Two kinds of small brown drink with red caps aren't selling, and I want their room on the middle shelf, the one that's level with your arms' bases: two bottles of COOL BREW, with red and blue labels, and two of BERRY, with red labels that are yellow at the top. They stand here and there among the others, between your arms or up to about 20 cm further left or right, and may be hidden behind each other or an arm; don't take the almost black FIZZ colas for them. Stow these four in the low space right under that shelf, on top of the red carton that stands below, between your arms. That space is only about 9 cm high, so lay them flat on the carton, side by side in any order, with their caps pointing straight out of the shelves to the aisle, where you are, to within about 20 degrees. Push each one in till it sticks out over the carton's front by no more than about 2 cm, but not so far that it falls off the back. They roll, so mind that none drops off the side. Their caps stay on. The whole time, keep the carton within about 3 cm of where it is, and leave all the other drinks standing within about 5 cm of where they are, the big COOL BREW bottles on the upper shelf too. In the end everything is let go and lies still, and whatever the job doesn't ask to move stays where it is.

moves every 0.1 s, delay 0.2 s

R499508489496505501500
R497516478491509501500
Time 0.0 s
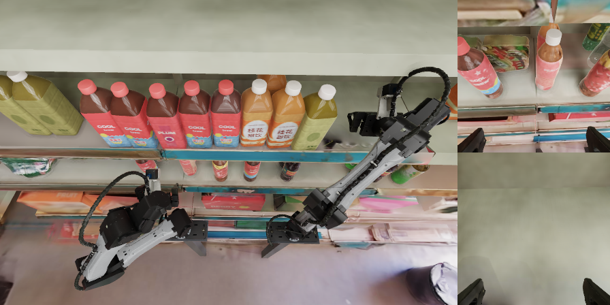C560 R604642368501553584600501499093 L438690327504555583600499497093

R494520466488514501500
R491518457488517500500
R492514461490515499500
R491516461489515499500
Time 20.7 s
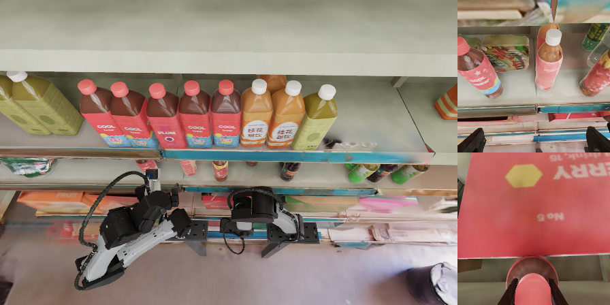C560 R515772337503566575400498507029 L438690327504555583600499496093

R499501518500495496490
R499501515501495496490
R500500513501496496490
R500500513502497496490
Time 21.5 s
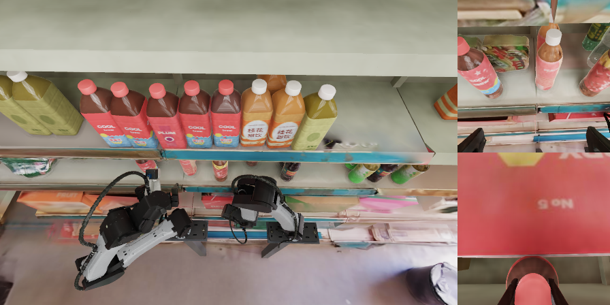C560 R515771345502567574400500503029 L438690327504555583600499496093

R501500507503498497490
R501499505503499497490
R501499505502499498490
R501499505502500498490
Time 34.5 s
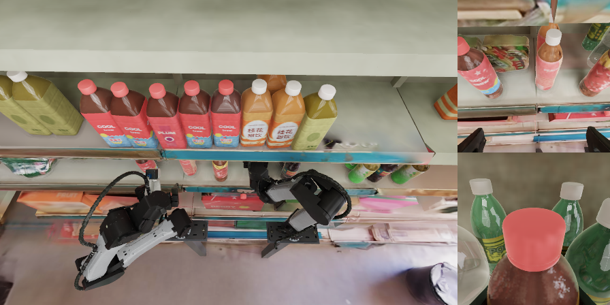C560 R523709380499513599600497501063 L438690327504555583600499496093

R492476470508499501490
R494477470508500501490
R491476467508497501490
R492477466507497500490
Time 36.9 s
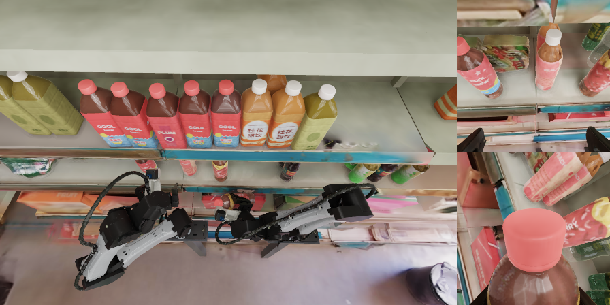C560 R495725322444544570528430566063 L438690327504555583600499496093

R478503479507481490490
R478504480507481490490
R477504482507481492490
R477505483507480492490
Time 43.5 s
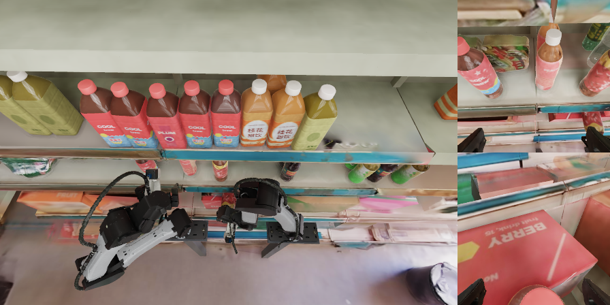C560 R491777323463584541409458503092 L438690327504555583600499496093

R512486503527520504500
R515485505524517504492
R515485507521515503492
R514489509514511503460
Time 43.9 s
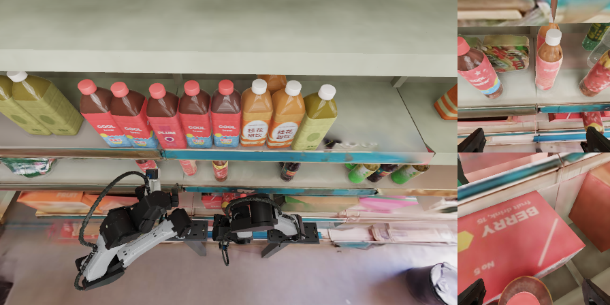C560 R490774320467571563411455504089 L438690327504555583600499496093

R512494509509508502460
R513499516505504501460
R514502523503501500460
R512502535502499500462
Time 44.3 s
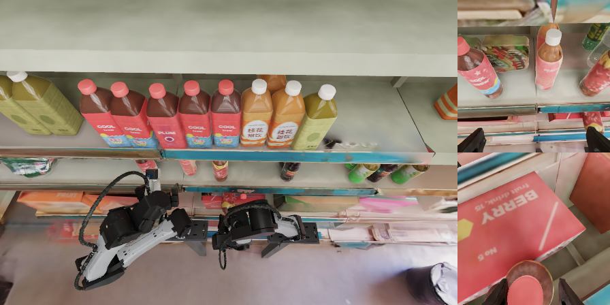C560 R492772321470565570412453507038 L438690327504555583600499496093

R507500544502498500472
R505501535502498499472
R505502530502496498473
R503502526502495498490
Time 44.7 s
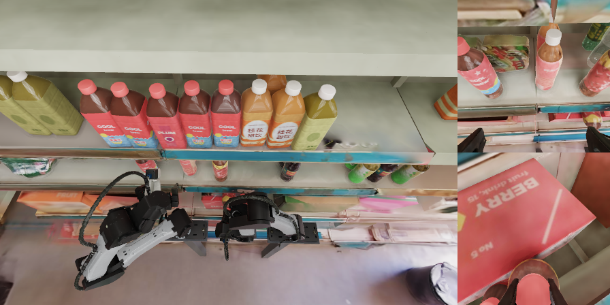C560 R494772332469564570414450508028 L438690327504555583600499496093

R504501528503496499490
R504501526503497499490
R504502517502497498490
R504501515503498498490
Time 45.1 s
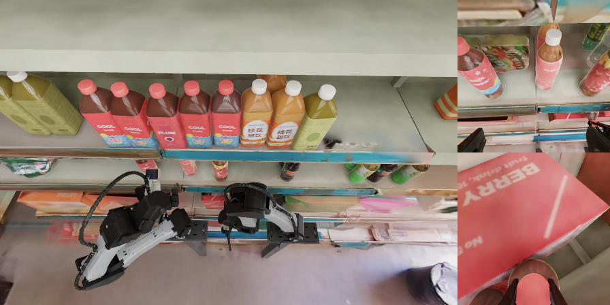C560 R495772339466564569413450504028 L438690327504555583600499496093

R504500515503499498490
R504499515503500499490
R503498515503501499490
R504498515503502499490
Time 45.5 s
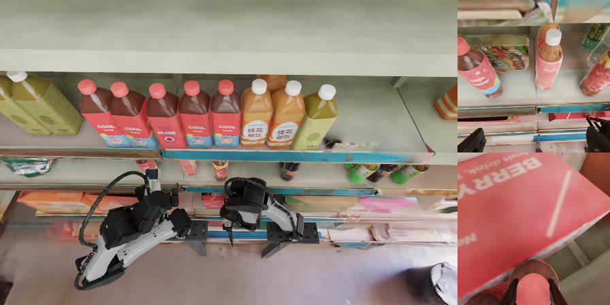C560 R495772342465565568413451501028 L438690327504555583600499496093

R504498516504502499490
R503498516504503500490
R503498514504503500490
R503498511504503500490
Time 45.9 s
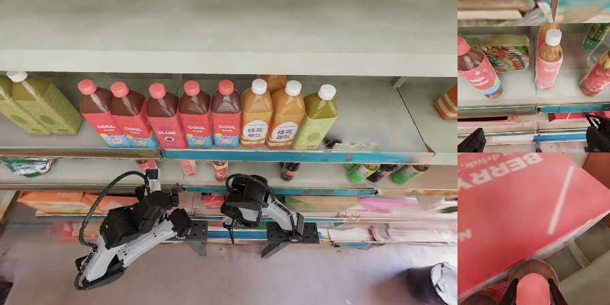C560 R495772345465565567412452500028 L438690327504555583600499496093

R504497510504503500490
R504498510504503500490
R503498509504503500490
R504498509503503500490
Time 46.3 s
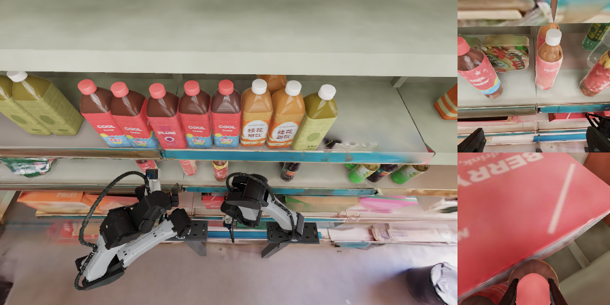C560 R495772345465565567412452500028 L438690327504555583600499496093

R504497508503503500490
R504497507503503500490
R503498505503503500490
R503497503502502500490
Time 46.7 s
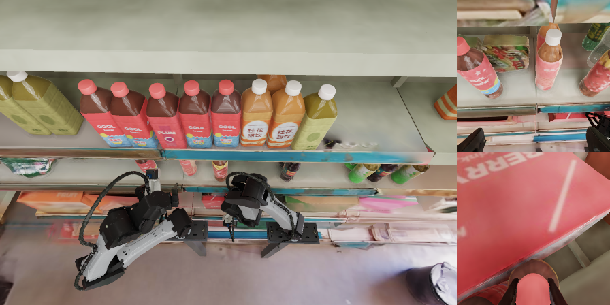C560 R495772346465564568412452500028 L438690327504555583600499496093

R503497503502502500490
R503497503
R502497503
R502497502
R502498502
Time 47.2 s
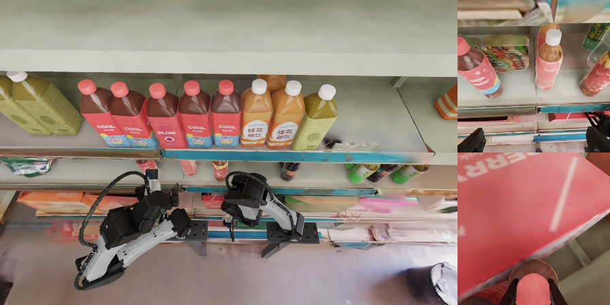C560 R495772347465564569412452501028 L438690327504555583600499496093

R501498501
hold
hold
hold
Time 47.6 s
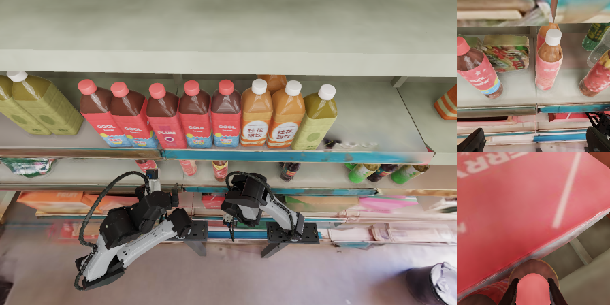C560 R496772347467563570412452501028 L438690327504555583600499496093

hold
hold
R498499500
R498499500
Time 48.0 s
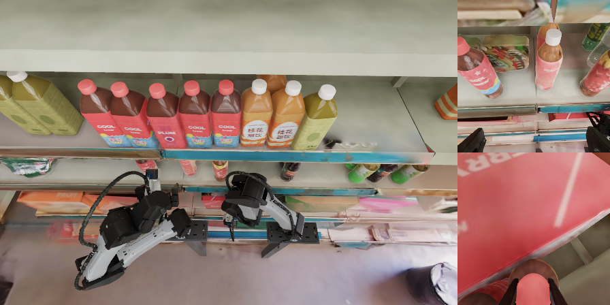C560 R496772347467563570412453501028 L438690327504555583600499496093

R497499500
R497499500500500501529
R497499500500500501529
R497499499500499501524
R494501496498498502500
R494501496497498502500
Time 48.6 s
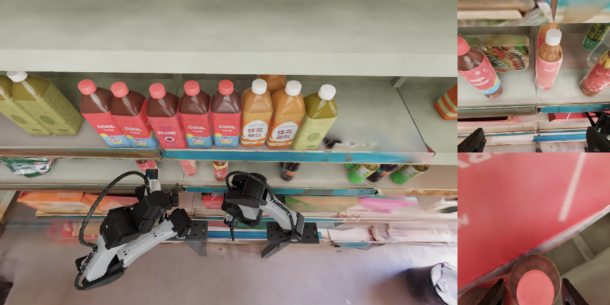C560 R497772348469562572411454502055 L438690327504555583600499496093

R494501496497498502500
R498501491498498500500
R503500485499499498500
R506496480498501500500
R509494476497502500500
R514490478494507505500
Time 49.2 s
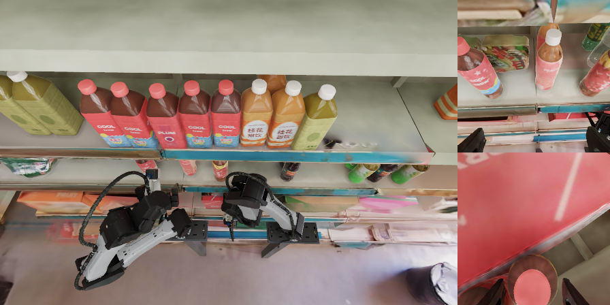C560 R496770346467561572412452501055 L438690327504555583600499496093

R517487481492511509500
R519485484491514513500
R519484487490516515500
R519486489490516516500
